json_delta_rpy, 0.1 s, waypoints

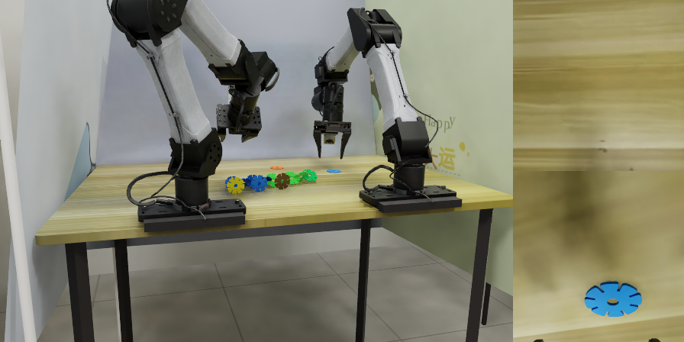R 337 -197 48, -25 13 -96, -35 -93 -3, 58. L 260 100 116, 75 4 -66, -2 -100 -8, 50. Camera -812 306 262, 95 -24 -21, -24 -97 0

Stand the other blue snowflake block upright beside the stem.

{"right": {"position": {"x": -1.7, "y": -1.5, "z": -3.7}, "rotation": {"roll": 0.1, "pitch": 1.3, "yaw": -0.5}}, "left": {"position": {"x": 15.9, "y": 39.7, "z": 67.6}, "rotation": {"roll": -3.2, "pitch": 12.5, "yaw": -6.0}, "grip": 0.55}}
